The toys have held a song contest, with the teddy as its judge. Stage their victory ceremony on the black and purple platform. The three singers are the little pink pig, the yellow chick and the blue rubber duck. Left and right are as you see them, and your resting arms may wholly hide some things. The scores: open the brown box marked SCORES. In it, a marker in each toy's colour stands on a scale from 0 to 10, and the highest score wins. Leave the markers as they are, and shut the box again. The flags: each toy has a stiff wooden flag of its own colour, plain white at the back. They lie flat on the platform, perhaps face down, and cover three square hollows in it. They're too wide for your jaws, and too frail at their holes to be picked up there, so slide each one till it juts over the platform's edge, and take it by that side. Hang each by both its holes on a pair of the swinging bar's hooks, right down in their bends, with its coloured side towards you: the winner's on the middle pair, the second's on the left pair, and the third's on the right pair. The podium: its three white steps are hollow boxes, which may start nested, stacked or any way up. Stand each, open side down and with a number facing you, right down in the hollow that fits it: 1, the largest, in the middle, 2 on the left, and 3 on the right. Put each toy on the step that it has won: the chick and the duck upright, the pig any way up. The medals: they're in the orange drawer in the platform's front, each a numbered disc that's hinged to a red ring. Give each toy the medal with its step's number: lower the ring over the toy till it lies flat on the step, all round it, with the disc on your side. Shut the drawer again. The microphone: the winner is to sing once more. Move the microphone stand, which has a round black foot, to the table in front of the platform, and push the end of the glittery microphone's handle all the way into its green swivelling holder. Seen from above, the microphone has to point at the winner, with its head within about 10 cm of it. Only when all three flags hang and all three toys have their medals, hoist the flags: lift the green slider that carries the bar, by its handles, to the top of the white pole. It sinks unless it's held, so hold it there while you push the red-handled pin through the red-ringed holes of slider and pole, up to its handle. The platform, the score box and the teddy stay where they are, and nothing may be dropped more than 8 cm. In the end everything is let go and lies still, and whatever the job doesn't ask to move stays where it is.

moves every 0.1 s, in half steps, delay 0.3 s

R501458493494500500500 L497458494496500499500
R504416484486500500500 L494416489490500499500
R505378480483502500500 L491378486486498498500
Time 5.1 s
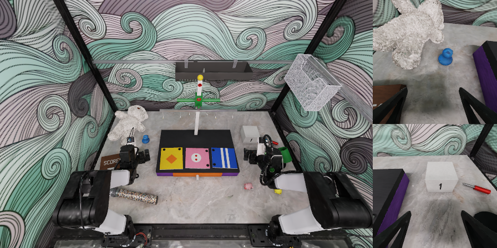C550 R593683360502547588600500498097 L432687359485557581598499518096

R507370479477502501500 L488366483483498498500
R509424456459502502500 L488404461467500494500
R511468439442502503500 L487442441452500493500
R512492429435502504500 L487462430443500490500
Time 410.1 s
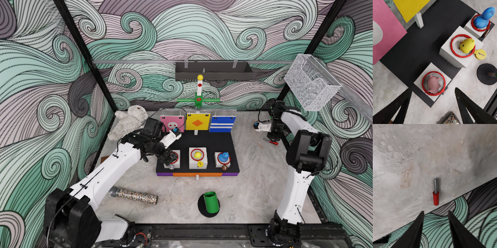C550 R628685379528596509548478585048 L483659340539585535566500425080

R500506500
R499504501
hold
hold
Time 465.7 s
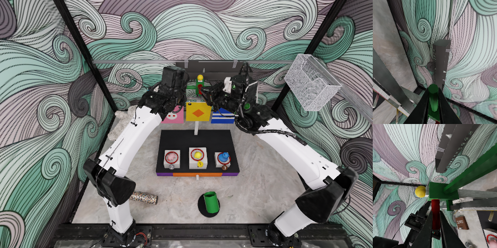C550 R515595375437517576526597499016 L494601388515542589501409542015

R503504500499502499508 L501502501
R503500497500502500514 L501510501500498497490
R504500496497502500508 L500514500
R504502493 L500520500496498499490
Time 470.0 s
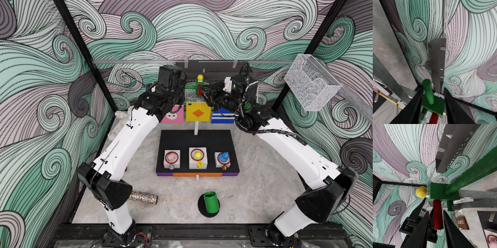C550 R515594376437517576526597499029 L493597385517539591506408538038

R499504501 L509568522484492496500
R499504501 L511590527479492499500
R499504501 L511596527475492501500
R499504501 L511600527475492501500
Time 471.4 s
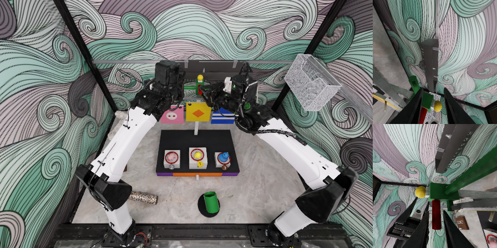C550 R515595376438517576526597499029 L493592386517533593501406534038

L506556508484498502500
L507554507484498502500
L507554507486498503500
L504554507485498505500
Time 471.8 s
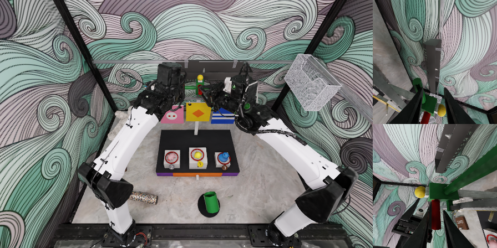C550 R515595376438518576526597499029 L493593386517534592500406535038

L503556508485498505500
L503556508485498505500
L504554507485498505500
L504554507485500505500
L500500500500500500500
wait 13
R507498481 L495494476
R512496462 L492486454
R516492446 L484478432
R514486439 L484472418
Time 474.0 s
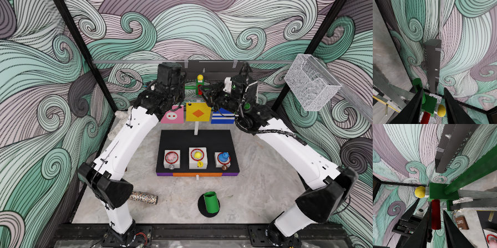C550 R515595375438518576526597499029 L493593387516534592500406535038

R514498436496496502500 L470506410487500502500
R515516437490496502500 L455548408475498506500
R521558429468490502512 L441594408459498511505
R525594416448484503512 L438620408452498512505
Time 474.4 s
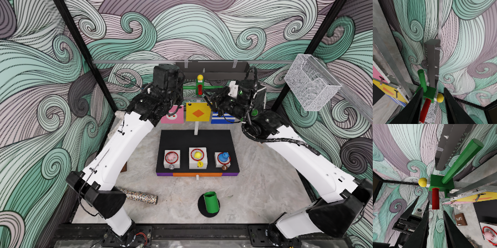C550 R519594367438517576526597499029 L491590378517534593500406534038

R527618405434478503517 L435634405448498514506
R529630400425476503510 L435636403447500513500
R533636399421474505515 L434634401447502513506
R531636395418474505510 L434634398445502511500
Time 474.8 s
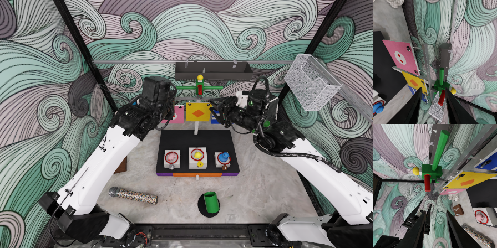C550 R523599355435525572524596488043 L483600363513548587504412548043

R531636389417472506515 L437634395444502513505
R531632383417472506510 L438636391442502511500
R532628379417472509515 L438636391442502511505
R532624376417472509510 L435636388441502513500
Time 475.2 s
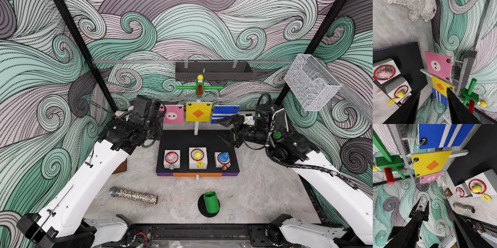C550 R531617340428545553524588459062 L471618349508567573509426567049

R532620373415470511515 L436634387441504513506
R532614370417470512510 L436632384441506513500
R531604375420470512515 L436632381438506513505
R528596378424472513510 L438630380438506513500
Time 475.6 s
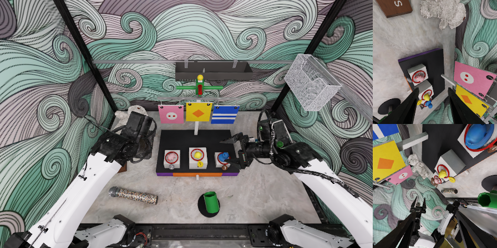C550 R538636325423558527526568431081 L460636335502583555511445583055

R519566405441476513505 L439628378438506513505
R511540425455482512500 L438626377439506511500
R500510450471488511500 L439620378441506510505
R498500465476492510500 L443614383442506508500
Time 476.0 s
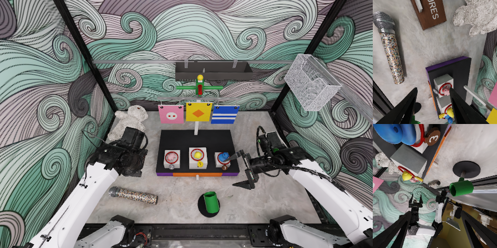C550 R544653310421561499533542415097 L449655321495594533513468594060

R496500472478494509500 L465592412456506505500
R497500475479496508500 L484570441469508501500
R497500477479498508500 L496538466482506499500
R497500480479498508500 L501522476486504498500
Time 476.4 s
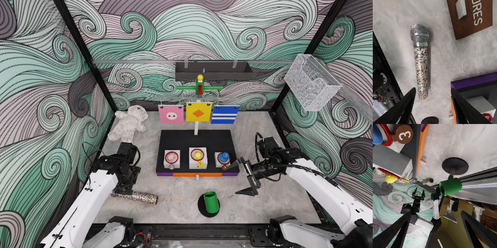C550 R545656305420559491537536414097 L438673306489599509513492599065

R497500480479498508500 L502516474486502498500
R497500480479498508500 L502516469483500498500
R497500480478500506500 L502516466482500499500
R497500480478500506500 L501516465482500499500
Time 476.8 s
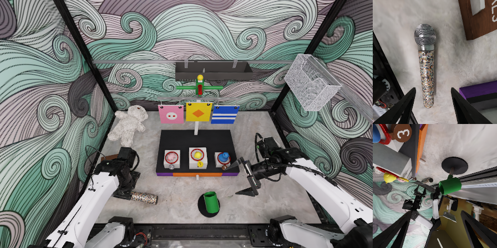C550 R545656304420559490537537415097 L437678305488599507516495599065

R498500482482500505500 L501516465482500499500
R498500482485500505500 L501516465482500499500
R500500483485500505500 L502516463482500499500
R498500484485500505500 L502516463482500499500
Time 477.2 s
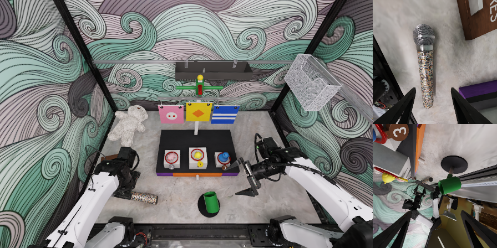C550 R545656304419558489537535414097 L437678305488599507516495599065

R498498484485500505500 L501512467483500498500
R498498484485500505500 L501510470484500499500
R498498484485500505500 L501510470484500499500
R498498484486500503500 L501510470484500499500
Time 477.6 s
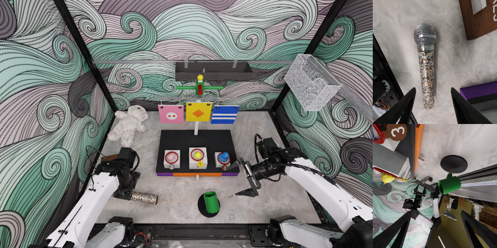C550 R545656304419558489537535414097 L437679304488599507516495599065

R498498484486500503500 L501510470484500499500
R498498484486500503500 L501510470484500499500
R498500484486500503500 L501510470484500499500
R498500484486500503500 L501510470484500499500
R498500487486500503500 L501508473486500498500
R500500489487500502500 L502506480489500497500
R500500489489500503500 L503502489493500499500
R498500490489500503500 L503502491
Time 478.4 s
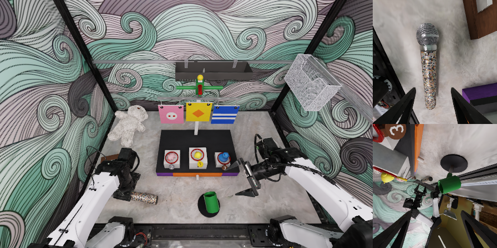C550 R545656303419557488537535414097 L437679303488599504516498599065

R498500490489500503500 L503500494
R500500492489500503500 L501500496
R500500492490500502500 L501500496
R500500492490500502500 L501500496
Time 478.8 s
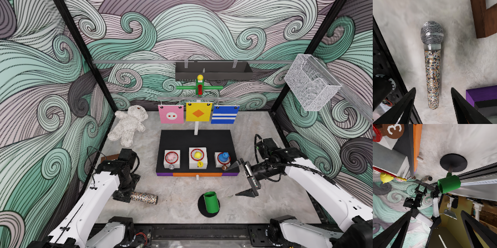C550 R545656303419557488537534413097 L437680301488599500517501599065

R500500492490498502500 L501500496
R500500492490500502500 L501500496
R500500492490500502500 L501500496
R498498493492500503500
R498498493492500503500
R498498493492500503500
R498500493492500503500
R498498493492500503500
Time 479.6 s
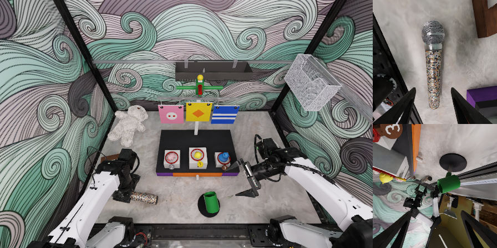C550 R545656303419557487537533413097 L437680301488599500517502599065

R498500493492500500500
R500500494492500500500 L499500501
R500500494492500500500
R500500494493500502500
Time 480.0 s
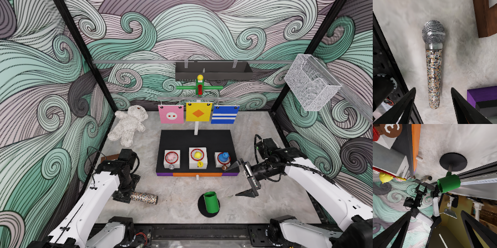C550 R545656303418556487537533413097 L437680301489599499517503599065

R500500494493500502500
R500500494493500502500
R500500494493500502500
R500500494493500502500
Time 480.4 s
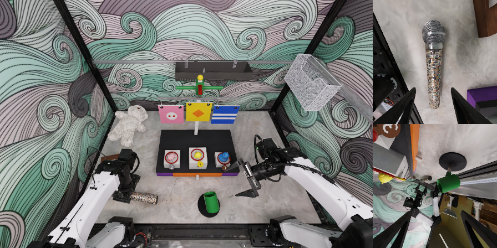C550 R545656303418556487537532413097 L437680301489599499517503599065

R500500494493500502500
R498500496
hold
hold
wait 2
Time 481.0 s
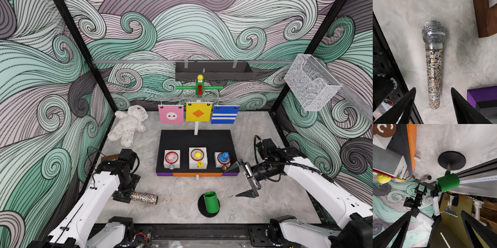C550 R545656302418555485536530412097 L437680301489599499517503599065

L500512503
L497524503
L497534503503498500500
L497538506
L497536511
L498536514
L496534516
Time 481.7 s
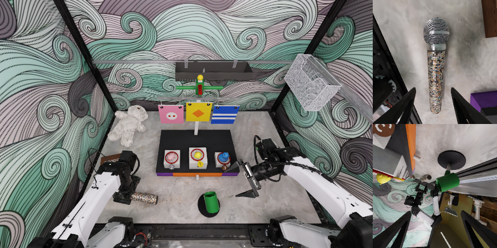C550 R545656302418555485536530412097 L437684300489599498516504599065

L498530514
L498524514
L499514513
L499514513
